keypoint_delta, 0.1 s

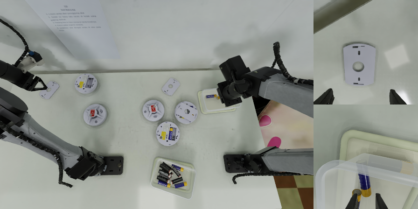R 298 584 245, 10 97 22, 29 18 -94, 23. L -523 548 288, 7 99 12, 90 -1 -45, 71. Camera 624, 0 94 33, 100 0 0

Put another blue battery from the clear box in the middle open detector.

R502512503495499504499501495 L500500500504500498496500502
